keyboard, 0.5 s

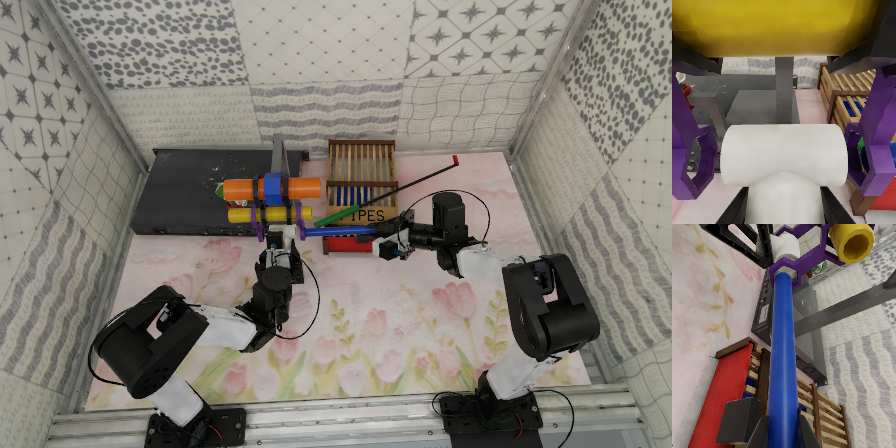R 70 780 516, -89 29 34, -4 -81 59, 19. L -137 799 491, -1 18 98, 100 0 1, 41. Camera 928, -2 82 57, 100 2 0

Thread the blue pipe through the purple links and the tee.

R> a6 s1 x19 L> x41
